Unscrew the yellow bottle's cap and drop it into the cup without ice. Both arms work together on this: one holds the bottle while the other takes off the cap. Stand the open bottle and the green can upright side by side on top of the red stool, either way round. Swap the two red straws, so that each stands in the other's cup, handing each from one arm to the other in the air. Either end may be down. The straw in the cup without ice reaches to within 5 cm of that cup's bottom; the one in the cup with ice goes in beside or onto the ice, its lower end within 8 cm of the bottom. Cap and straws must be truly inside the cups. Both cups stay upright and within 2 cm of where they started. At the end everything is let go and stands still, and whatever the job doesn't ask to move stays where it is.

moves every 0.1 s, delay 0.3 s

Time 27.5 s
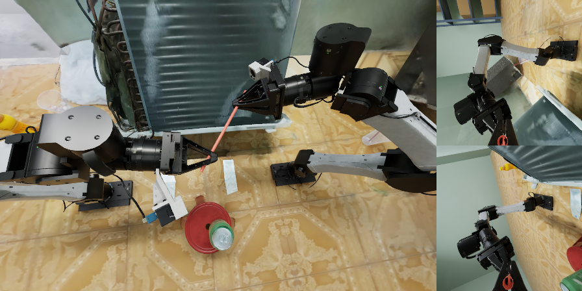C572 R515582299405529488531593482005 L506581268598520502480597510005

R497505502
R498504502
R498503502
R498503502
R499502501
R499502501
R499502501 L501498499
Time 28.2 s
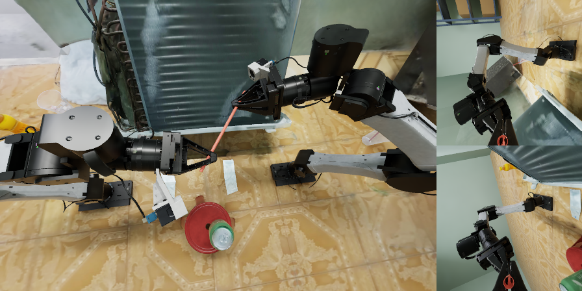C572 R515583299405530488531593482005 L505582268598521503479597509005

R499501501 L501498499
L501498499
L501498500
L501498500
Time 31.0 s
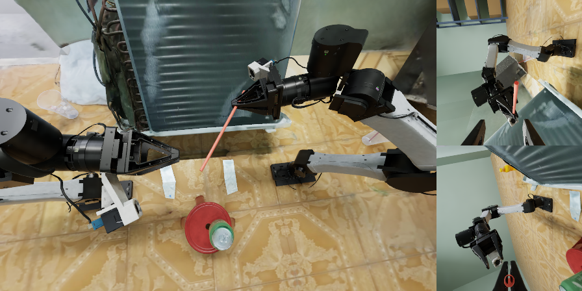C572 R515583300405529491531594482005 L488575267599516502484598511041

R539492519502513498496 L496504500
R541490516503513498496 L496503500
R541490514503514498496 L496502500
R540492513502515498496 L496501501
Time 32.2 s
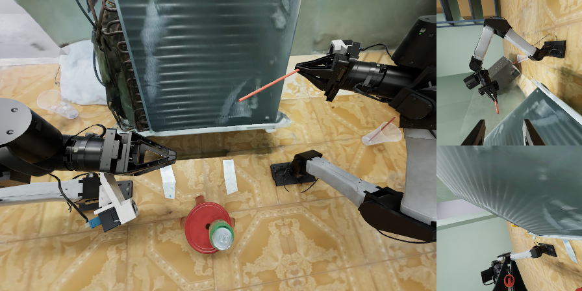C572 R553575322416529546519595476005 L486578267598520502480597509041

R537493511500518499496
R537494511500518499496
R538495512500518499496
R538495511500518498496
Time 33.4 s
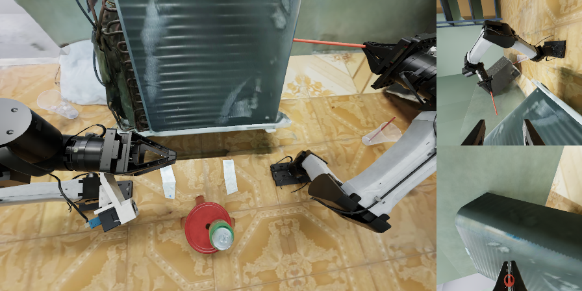C572 R595569335471529591506596472005 L486578267598520502480597509041

R541500496499516491496
R543500495498516490496
R544501495498515488496
R548501494497515486496
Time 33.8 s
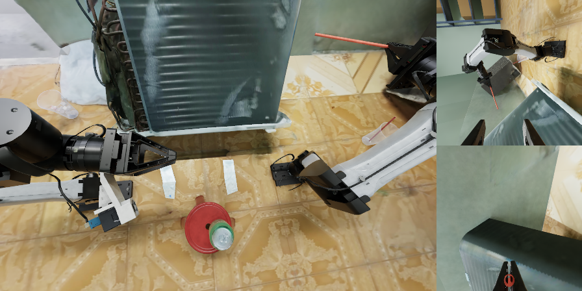C572 R610568334493530595506595471005 L486578267598520502480597509041

R550502494496515485496
R550503493495515484496
R551504493494514484496
R552506493493514483496
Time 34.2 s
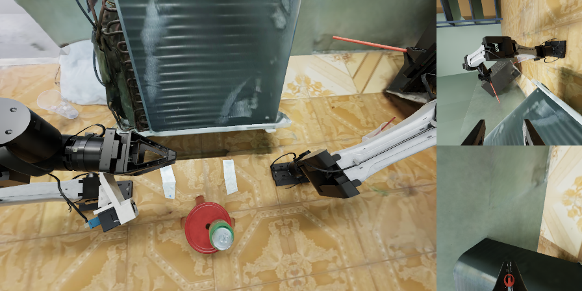C572 R621569333509531595509594468005 L486578267598520502480597509041

R553508493492513483496
R553510492490513483496
R554509491490513483496
R553509490489512482496
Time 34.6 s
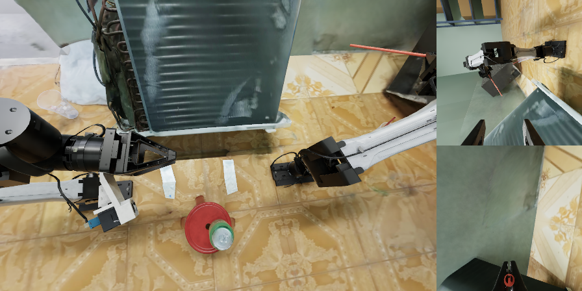C572 R637570330528532590519590462005 L486578267598520502480597509041

R554510490488512482496
R554511489487511483496
R552510488487511482496
R552511487486511482496
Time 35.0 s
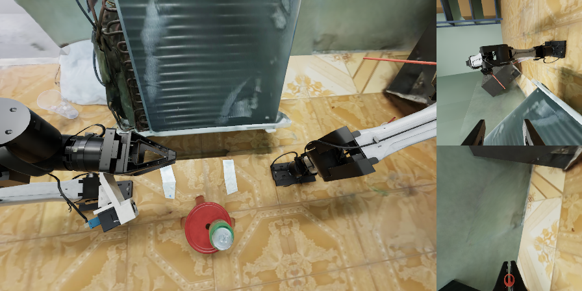C572 R652574329542536583526583451005 L486578267598520502480597509041

R551514487485510483496
R551514485484510483496
R551515484484510484496
R549517482483510484496
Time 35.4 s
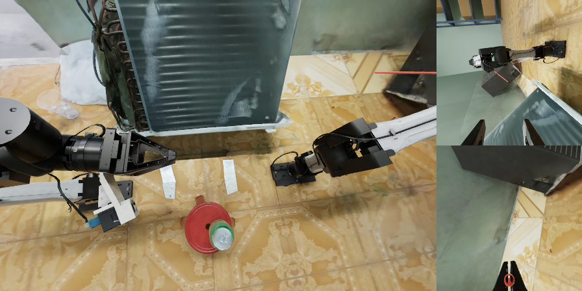C572 R666578326554538575533572439005 L486578267598520502480597509041

R548517481482509485496
R547519479481509486496
R546519477480509486496
R533514482485507490496
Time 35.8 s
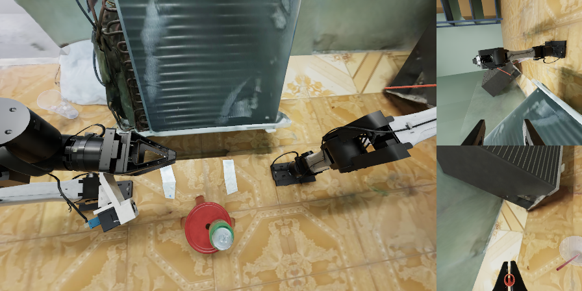C572 R679584323565541564537557427005 L486578267598520502480598509041

R529513482485507491496
R527511483486506492496
R527514482486506493496
R522513485490505496496
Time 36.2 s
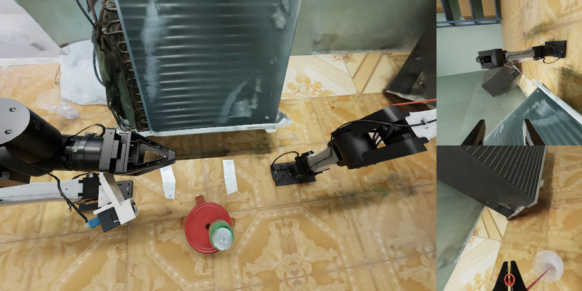C572 R690590318572543554538540417005 L486578267598520502480598509042

R518512486491505497496
R516509488492504497496
R515510488492504497496
R515511488493504498496
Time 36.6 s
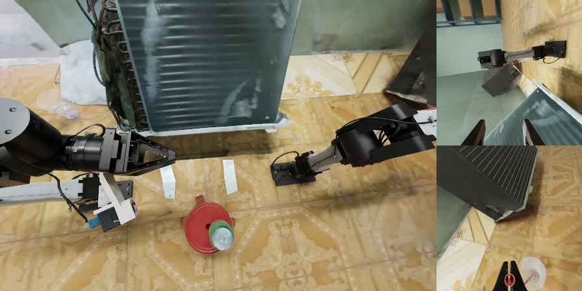C572 R695593315576544547538528412005 L486578267598520502480598509042

R514512489493504499496
R513510490494504499496
R511508491495504499496
R511508491496504499496
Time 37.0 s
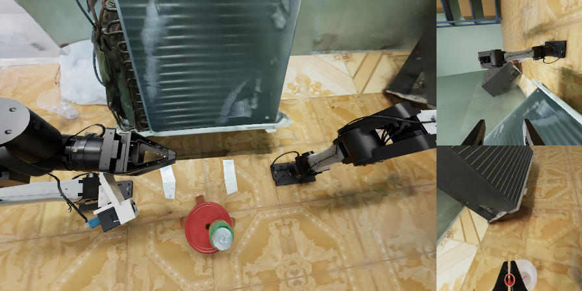C572 R698595313578545543538522410005 L486578267598520502480598509042

R511508491496504499496
R510508492496504500496
R508508493497504500496
R507506494498503500496
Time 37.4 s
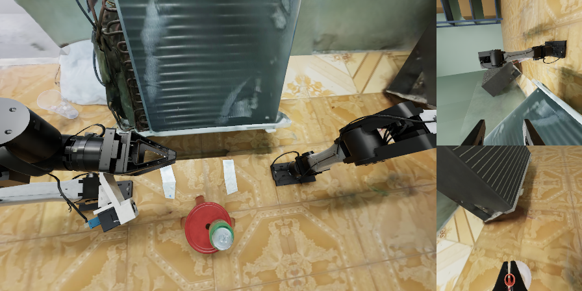C572 R700596311579545541537517409005 L486578267598520502480598509042

R506505495499503500496
R506504495499503501496
R505504495499503501496
R505504496
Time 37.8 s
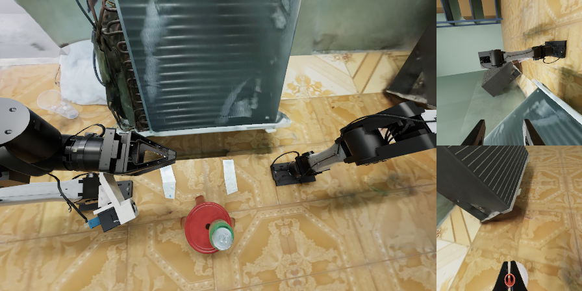C572 R701597311580545539537515408005 L486578267598520502480598509042

R503502497
R502500498
hold
hold
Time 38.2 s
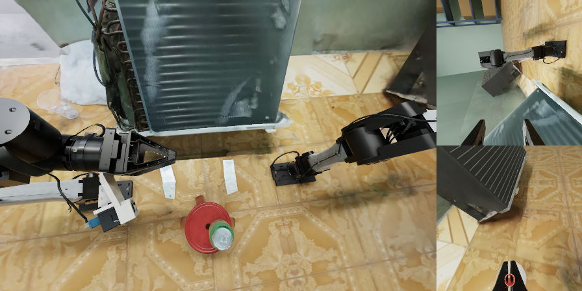C572 R702598310580546538535515407005 L486578267598520502480598509042

hold
R500498501
R500498501
R500498501
R500498501
R500498500
R500498500
R500500500
R500502500
R500509499
R500516498500500501496
R499525497
R498528497
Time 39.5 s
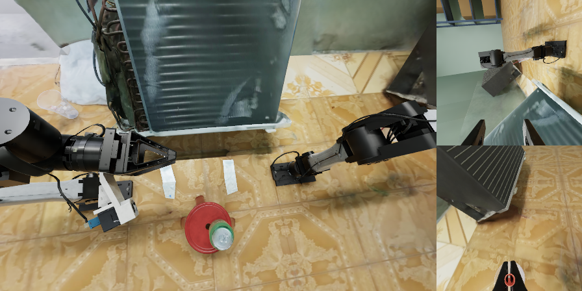C572 R702598309580547537534514407005 L486578267598520502480598509042

R498530498
R498530499
R497529500
R497527500
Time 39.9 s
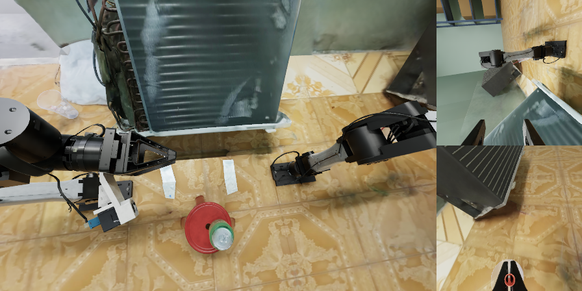C572 R703605309580548536533515407005 L486578267598520502480598509042

R498525500501499496496
R498524501501499496496
R499522501501499496496
R499522501501499496496
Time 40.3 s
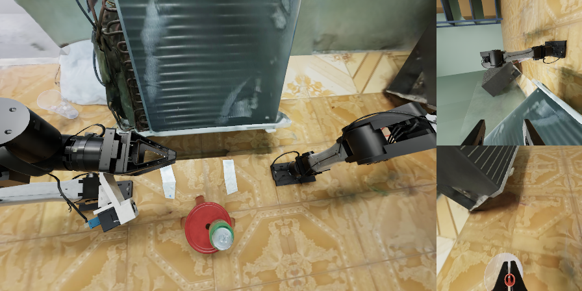C572 R702619308578551535532515407005 L486578267598520502480598509042

R499522501500499497496
R499523501
R499521501
R499519501
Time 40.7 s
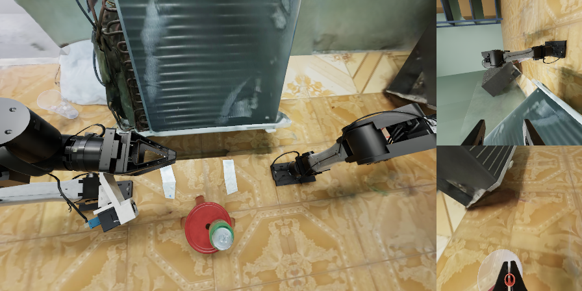C572 R702626308579550535532515407005 L486578267598520502480598509042

R499514501500499499538
R498510501500499499538
R497508501500499500525
R496507500
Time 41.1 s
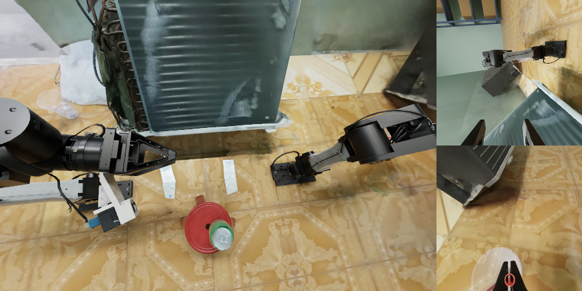C572 R702632308580548536533515407010 L486578267598520502480598509042

R489504497
R483501494
R472492490
R464483488
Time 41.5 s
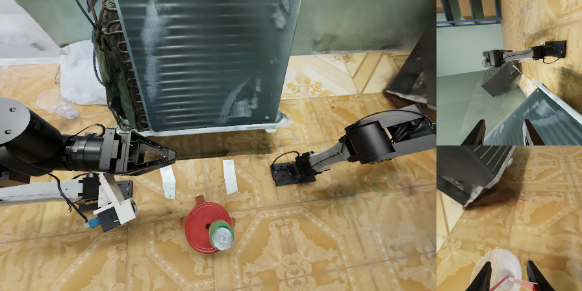C572 R703632308581547536533515407041 L486578267598520502480598509042

R460486492497498497500
R459497498495497495500
R461514508490495491500
R465521514487495487500
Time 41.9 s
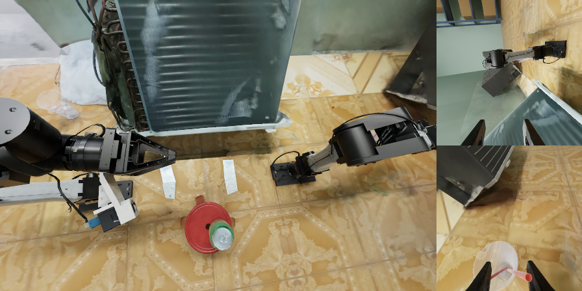C572 R696628305582545535532514406041 L486578267598520502480598509042

R471517519485495482500
R479507516486496479500
R487496511489498480500
R491492507491499481500
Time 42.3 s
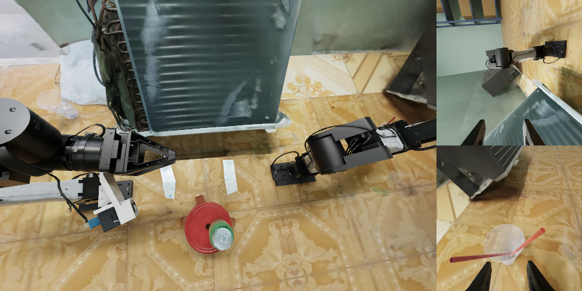C572 R683632307583542536538504408041 L486578267598520502480598509042

R492492506492500483500
R492495506493499486500
R493496505494499488500
R494495503495500489500
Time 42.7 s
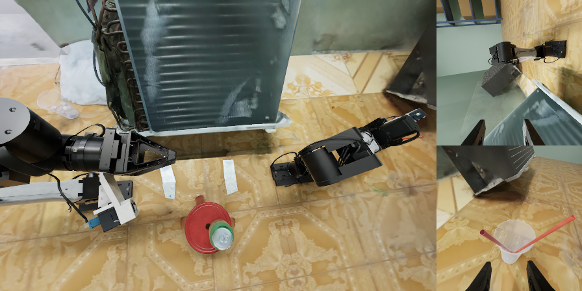C572 R678635312587532536542488410041 L486578267598520502480598509042

R494495503496500491500
R493496503496499492500
R492497503496499492500
R492499503496499493500
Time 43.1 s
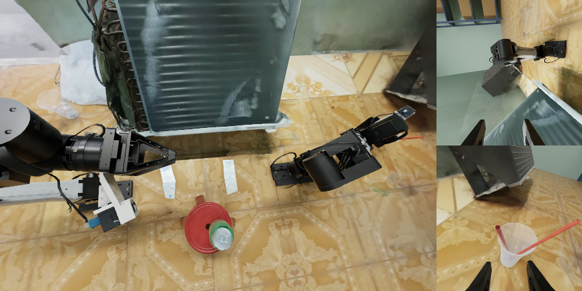C572 R676636314589526536542479412041 L486578267598520502480598509042

R494499502497499495500
R496498500498500496500
R497498499499500497500
R497499500
